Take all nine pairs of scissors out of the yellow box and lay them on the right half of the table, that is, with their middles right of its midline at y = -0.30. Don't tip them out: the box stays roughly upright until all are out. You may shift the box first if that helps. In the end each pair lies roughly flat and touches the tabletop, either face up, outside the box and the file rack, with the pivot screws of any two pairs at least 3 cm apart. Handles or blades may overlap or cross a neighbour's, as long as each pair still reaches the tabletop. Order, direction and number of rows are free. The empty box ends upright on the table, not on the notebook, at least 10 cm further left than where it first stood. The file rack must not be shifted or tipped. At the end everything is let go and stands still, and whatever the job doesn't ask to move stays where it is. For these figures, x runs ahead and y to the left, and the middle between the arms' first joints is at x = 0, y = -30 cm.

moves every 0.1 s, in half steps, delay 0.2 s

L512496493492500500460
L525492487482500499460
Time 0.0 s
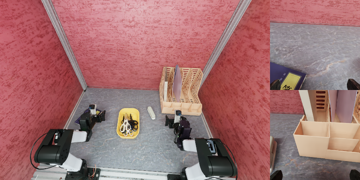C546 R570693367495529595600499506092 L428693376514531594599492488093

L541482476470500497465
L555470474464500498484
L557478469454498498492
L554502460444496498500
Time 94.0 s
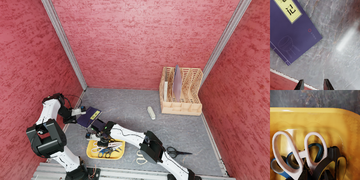C546 R442707317461592497500503600023 L393686348516599506545498411029

hold
hold
hold
hold
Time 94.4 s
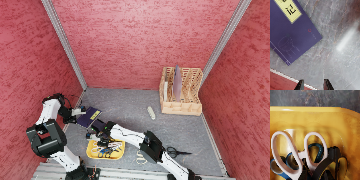C546 R442707317461592497500503600023 L393686348516599506545498411029

hold
hold
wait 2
R498496500500500502477
R500496500500500500477
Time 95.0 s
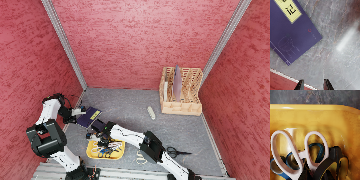C546 R443707317461592497500503600023 L393686348516599506545498411029

R500498498498500500488
R500498498498500500488
R500498498498500500488
hold
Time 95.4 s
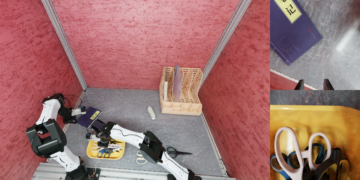C546 R442707317461592497500503600013 L393686348516599506545498411029

R500494500
R500490500
R498482500
R496476500
R494464500
R496460498
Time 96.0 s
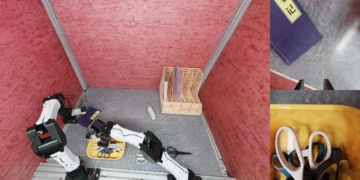C546 R442706317461592497500503600013 L393686348516599506545498411029

R497440488
R501424480
R508412466
R520408453
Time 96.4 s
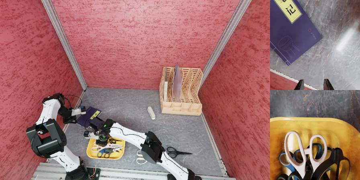C546 R440694316459591498500502600013 L393686348516599506545498411029

R524444463498500492490
R523470477498502492490
R518484495
R512486505
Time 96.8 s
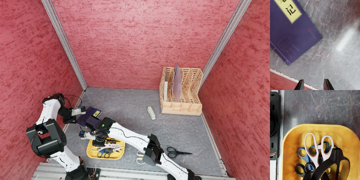C546 R442687310461592496499504600013 L393686348516599506545498411029

R506484508
R504482508
R502482508
R500482506
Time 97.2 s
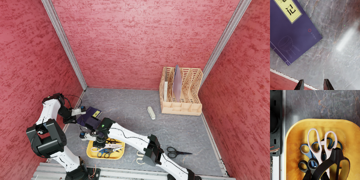C546 R443687310463593496500505600013 L393686348516599506545498411029

R500482504
R498482502
R498486500
R498486500
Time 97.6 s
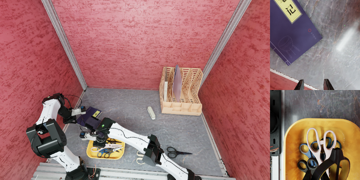C546 R443687311463593496500504600013 L393686348516599506545498411029

R500488500
R500490500
R500490500
R500496500
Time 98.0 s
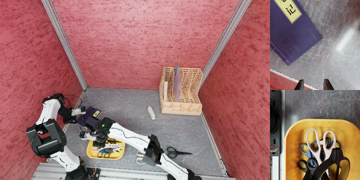C546 R443686311462592497500503600013 L393686348516599506545498411029

hold
R500508500
R500508500
R500508500
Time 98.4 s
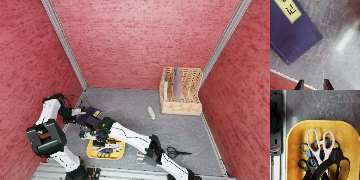C546 R443684311461592497500503600013 L393686348516599506545498411029

R498506500
R498504500
R498504500
hold
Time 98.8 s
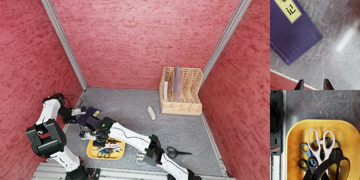C546 R443685311461592497500503600013 L393686348516599506545498411029

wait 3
R527494511504500498490
R551486520508500494490
R592472536514500489490
R608450553522500493490
R623460561526498493490
R625476563528498491490
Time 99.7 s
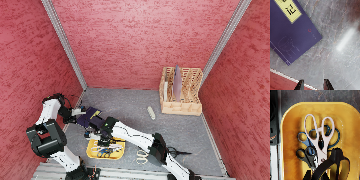C546 R455685313469595499502501600013 L393686348516599506545498411029

R621512559528496489490
R619538559527494487490
R615556557525494485490
R609560561527494487490
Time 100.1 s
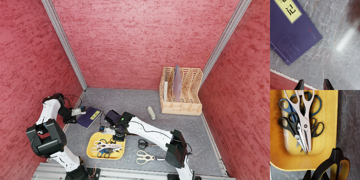C546 R478684321474596509504491600013 L393686348516599506545498411029

R605560561528494489490
R605562561528492491490
R603556561528492491490
R601552564530492489490
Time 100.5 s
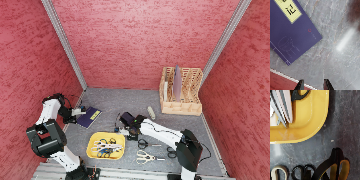C546 R498696328483597518503482598013 L393686348516599506545498411029

R579552555526492491490
R560558545524492491490
R529552533518492495490
R509546522512492497490
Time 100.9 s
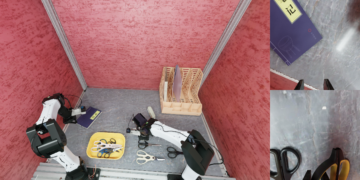C546 R515707335488596527502473596013 L393686348516599506545498411029

R495534518510494500490
R495534514506496498490
R502534506502496494490
R506532502498496492490
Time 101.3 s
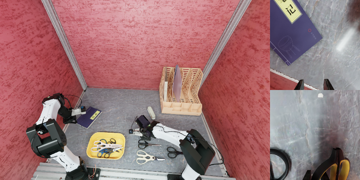C546 R515711338485593533501467594013 L393686348516599506545498411029

R508526500498496492490
R510524498498498492490
R510524496498498492490
R510524496496498492490
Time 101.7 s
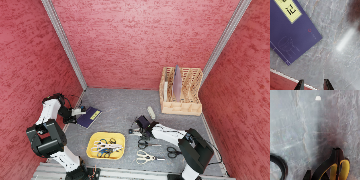C546 R514711339485593533501466594013 L393686348516599506545498411029

R510520496496498492490
R508512498498498494490
R504504498
R504504498
